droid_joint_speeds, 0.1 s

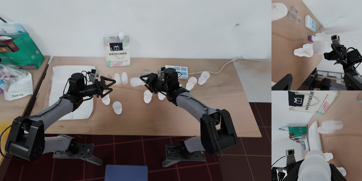R joints 21 81 46 8 -31 69, 351 -78 198, 53 75 -39, -14 -37 -92, 50. L joints -16 74 36 16 47 -63, 308 99 207, 41 -87 -27, -5 -32 95, 92. Camera -134 -46 914, 51 1 -86, 2 -100 -1

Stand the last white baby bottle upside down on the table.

[0.37, 0.57, -0.17, 1.38, 0.20, 0.57, 0.51, 0.00, 0.34, -0.31, 1.23, -0.13, -0.85, 0.00]
